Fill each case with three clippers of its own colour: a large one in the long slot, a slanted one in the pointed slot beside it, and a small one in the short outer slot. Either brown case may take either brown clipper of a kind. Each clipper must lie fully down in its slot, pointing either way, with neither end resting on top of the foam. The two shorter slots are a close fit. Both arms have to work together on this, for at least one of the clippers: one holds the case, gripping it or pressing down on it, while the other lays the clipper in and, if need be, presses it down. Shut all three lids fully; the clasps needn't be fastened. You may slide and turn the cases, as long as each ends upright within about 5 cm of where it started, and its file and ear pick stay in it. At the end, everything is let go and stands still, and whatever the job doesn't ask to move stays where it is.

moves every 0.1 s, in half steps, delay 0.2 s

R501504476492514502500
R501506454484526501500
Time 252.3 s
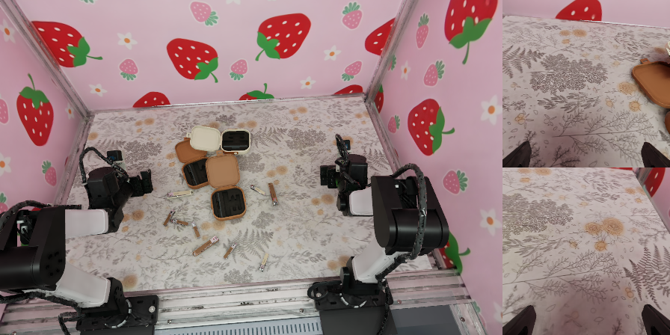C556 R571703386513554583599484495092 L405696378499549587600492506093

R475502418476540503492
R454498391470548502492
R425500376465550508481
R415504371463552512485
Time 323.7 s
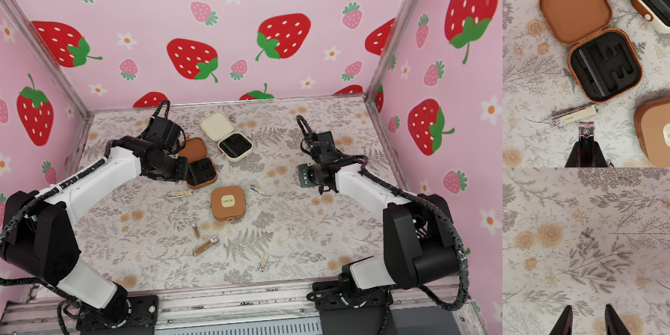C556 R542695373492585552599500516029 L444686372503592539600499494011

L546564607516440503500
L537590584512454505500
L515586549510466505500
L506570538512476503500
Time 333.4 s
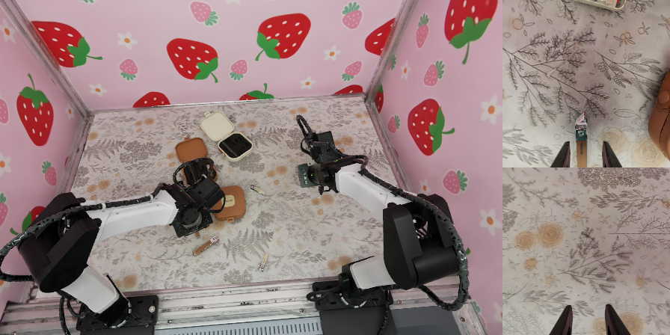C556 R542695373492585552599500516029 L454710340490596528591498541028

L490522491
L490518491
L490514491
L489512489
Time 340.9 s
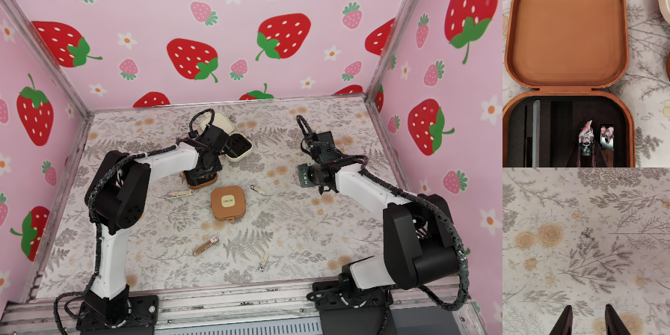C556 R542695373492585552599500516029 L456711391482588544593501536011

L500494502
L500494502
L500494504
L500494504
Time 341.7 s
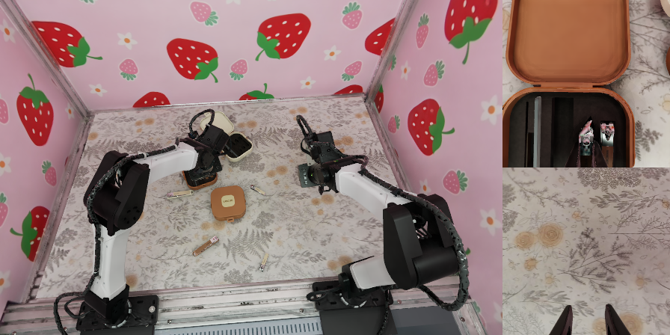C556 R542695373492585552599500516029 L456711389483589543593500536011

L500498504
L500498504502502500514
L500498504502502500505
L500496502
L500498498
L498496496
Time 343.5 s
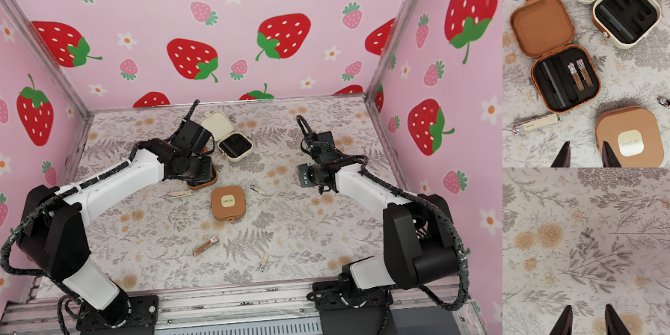C556 R542695373492585552599500516029 L460683366509589544599497485029

L529554345485602511500
L520578359485586513500
L511598370483572513500
L509600410487552509500
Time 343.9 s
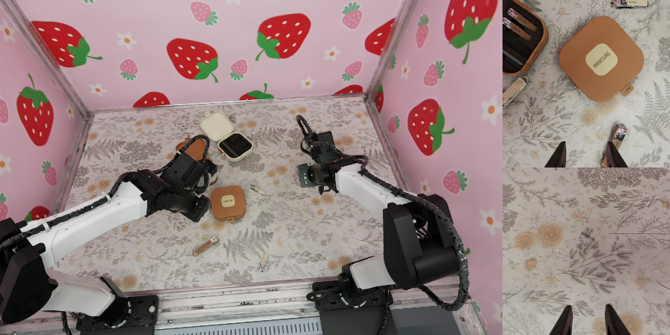C556 R542695373492585552599500516029 L462689340522593530579501439034

L513590447494536504500
L519558481498522496500
L520542497500514496500
L518524501500508496500
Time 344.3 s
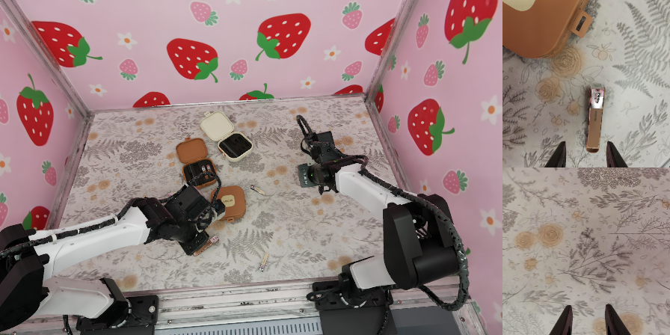C556 R542695373492585552599500516029 L461703325521596518561501421034

L514518499498506498500
L508516494496504500500
L506516494494504500500
L504518492494504502500
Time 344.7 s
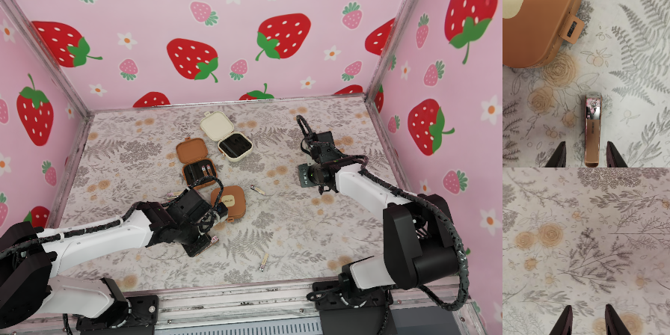C556 R542695373492585552599500516029 L463705326524595519559501419034

L504518492494504502500
L502516492494504502500
L502508494
L502504496
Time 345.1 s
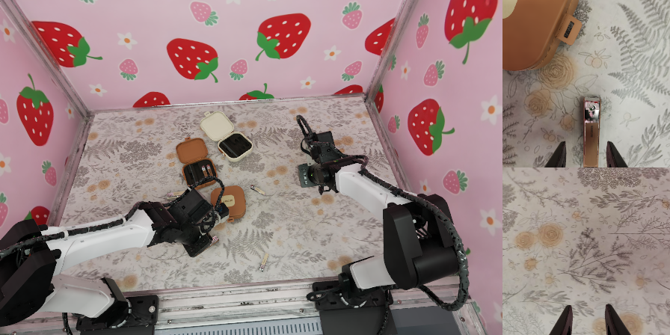C556 R542695373492585552599500516029 L464707326524595518558501419034

hold
hold
hold
hold
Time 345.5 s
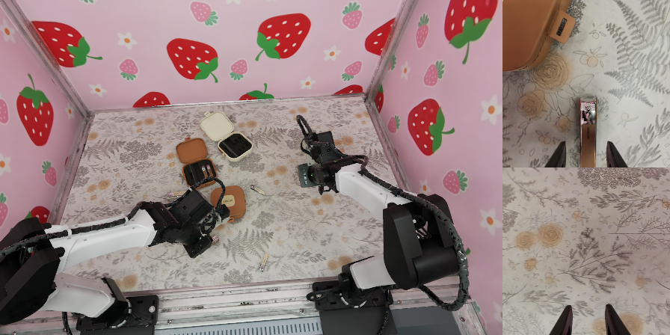C556 R542695373492585552599500516029 L464707325524596516557499418034

L504508502502498498500
L508516506
L504524502
L500526500500498500500
L500520500
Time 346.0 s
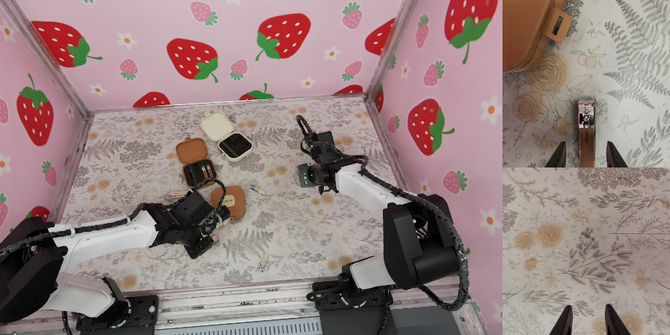C556 R542695373492585552599500516029 L464709325524596516557499418035

L502514502
L504508504
L504506504
L504502504
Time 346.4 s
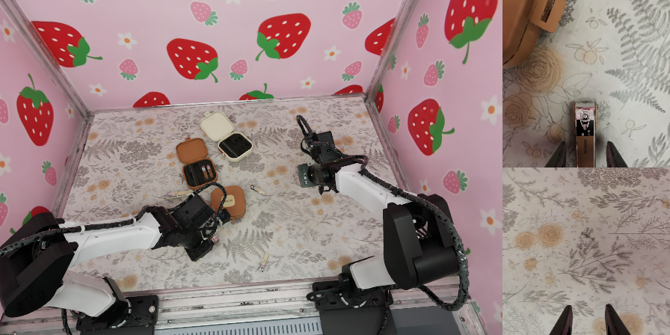C556 R542695373492585552599500516029 L464713324524596515557499418035

hold
hold
hold
hold
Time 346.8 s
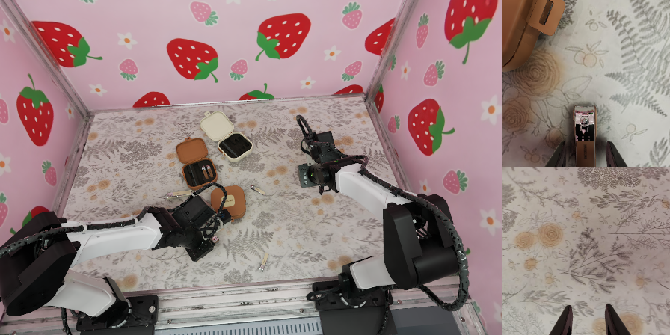C556 R542695373492585552599500516029 L464713324524596516557499418035

L500500500500498500495
L500502500500498500495
L500500500500498500492
L498500502500498500492
L498500502500498502492
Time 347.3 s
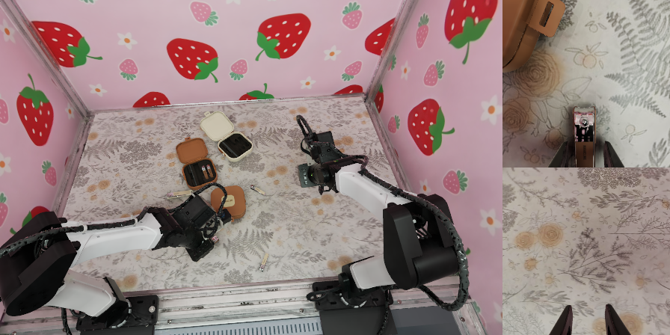C556 R542695373492585552599500516029 L465713324525596516557499418030

L498500500500500502492
L496498498500500502492
L492494496498500504492
L490480493498500506493
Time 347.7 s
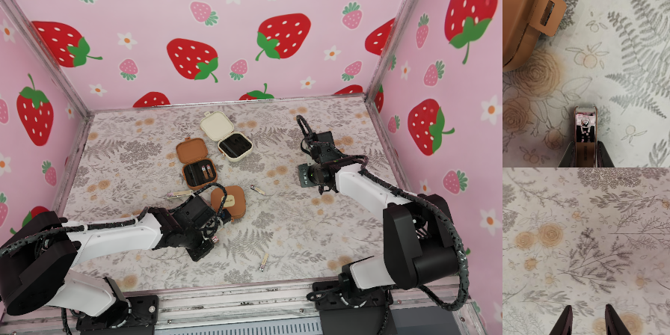C556 R542695373492585552599500516029 L465714324524596516557499418018

L488468493496500506495
L491442518500490502495
L495420546504480498506
L493406598513454491500
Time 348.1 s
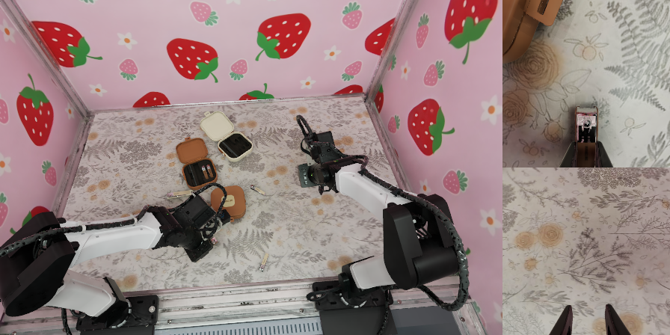C556 R542695373492585552599500516029 L463712323522597514558499418017

L480404637517432487500
L461422662519408489500
L452440672519396491500
L446466669516388493500
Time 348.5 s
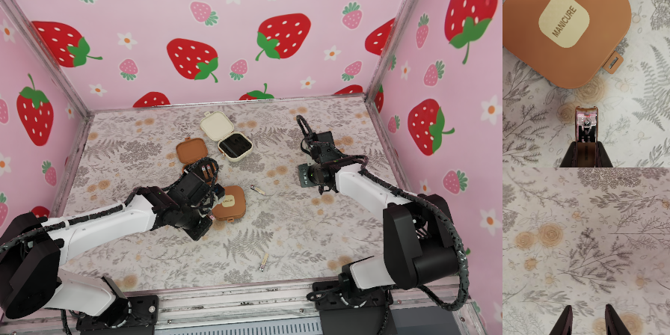C556 R542695373492585552599500516029 L463701335523595522571499430017

L440476669518386495500
L446484669522390495500
L450488671524396497500
L459508658520414499500
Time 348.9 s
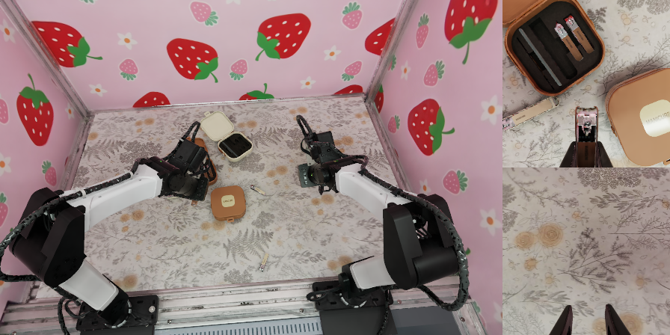C556 R542695373492585552599500516029 L457696361510592537597500475017

L464526644516430501500
L466538602510450503500
L470538572508464504500
L476522539508478504500
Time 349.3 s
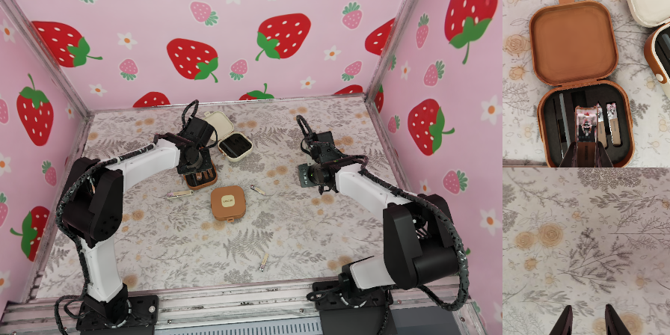C556 R542695373492585552599500516029 L453700387492589545598499520017

L484504529510486503500
L489490523510492503500
L489486521510494503500
L489488519508494502500
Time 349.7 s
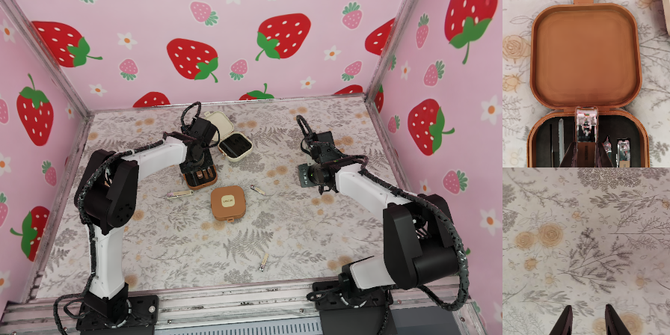C556 R542695373492585552599500516029 L450708393485589543595500532017

L489490517506496502500
L489490515506496504500
L489490515506496504500
L489490515506496502500
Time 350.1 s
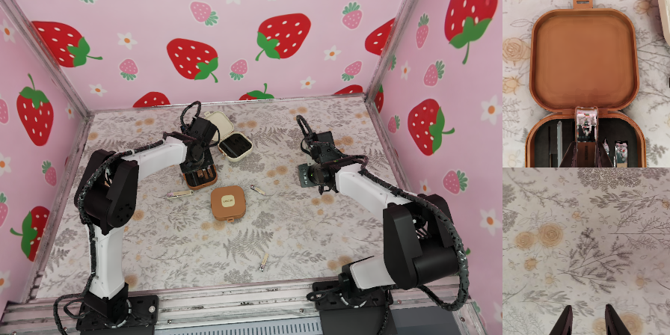C556 R542695373492585552599500516029 L450707394485589544594499533017

L493492514
L496496508
L500498504
hold
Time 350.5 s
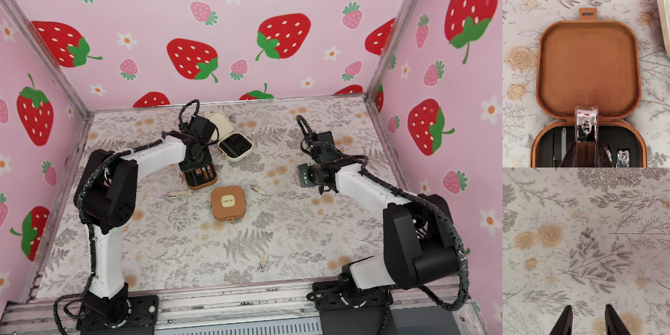C556 R542695373492585552599500516029 L449706395484587546594499535017

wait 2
L500504504
L498510508502500500500
L498514506
L496516500500500500500
L498514494
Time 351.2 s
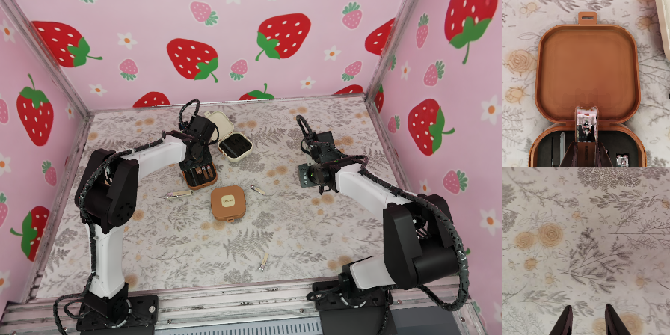C556 R542695373492585552599500516029 L449707396483587546594499535017

L501514490
L499516488
L497516486
L497516484
